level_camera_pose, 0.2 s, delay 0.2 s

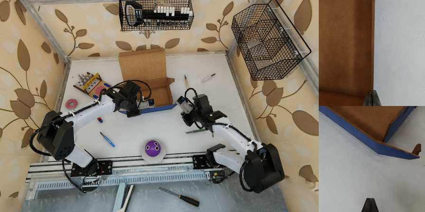R 119 810 388, -47 77 44, 68 0 73, 0. L -115 792 408, 29 92 26, 16 22 -96, 2. Camera 889, -1 88 48, 100 1 0
R530703347453577544568500573000 L471698352529592526516522404002

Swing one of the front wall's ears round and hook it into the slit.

R530703347453577544568500573001 L469702351529596500514496401000
